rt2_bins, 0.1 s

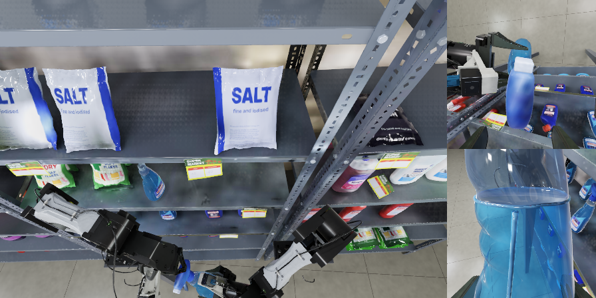R -106 43 433, 24 84 -49, 96 -29 -2, 72. L -79 118 595, -16 -40 -90, 9 91 -41, 57. Camera -192 -24 1358, 55 0 -83, -2 -100 -1

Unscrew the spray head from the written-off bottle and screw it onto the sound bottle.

0 128 128 128 128 128 128 167 127 126 123 127 128 128 100
